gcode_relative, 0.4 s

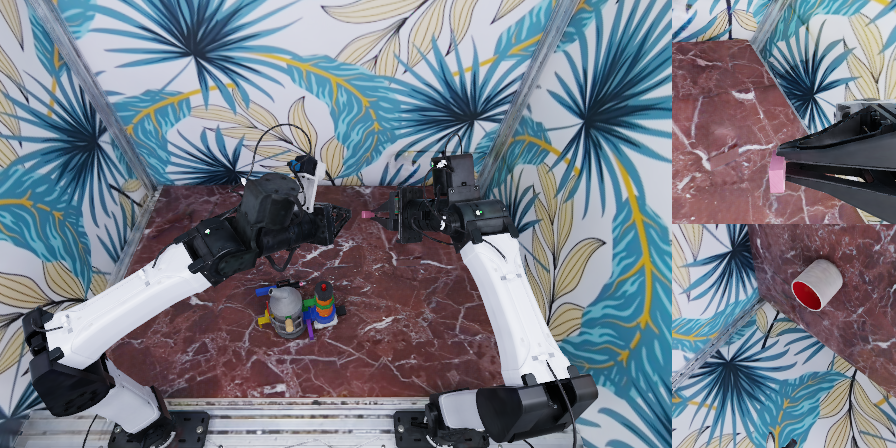R 334 -156 353, 49 65 -58, -76 0 -65, 13. L 301 -85 393, 58 -72 -38, -50 -69 53, 18. Camera -109 -65 883, 62 -1 -78, 0 -100 1

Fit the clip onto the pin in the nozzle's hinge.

T1 G91 G1 X-0.3 Y0.1 Z-0.6 A0.0 B0.2 C0.1 S0.0
T2 G91 G1 X0.3 Y0.1 Z0.1 A0.0 B0.0 C0.0 S16.8
